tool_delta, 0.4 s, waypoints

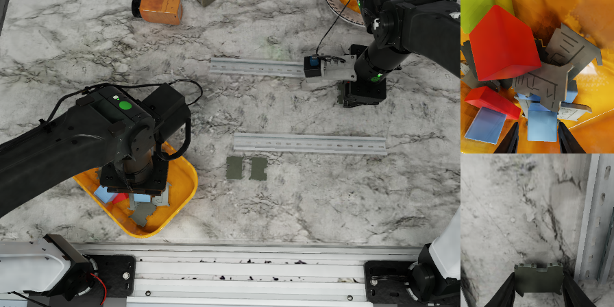R 198 692 345, -17 99 2, 10 0 100, 46. L -198 661 152, -17 98 -11, 98 17 -5, 40. Camera 712, -5 95 30, 100 5 0

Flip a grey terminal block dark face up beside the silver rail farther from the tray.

R498499504500500501490 L506504504498502501499
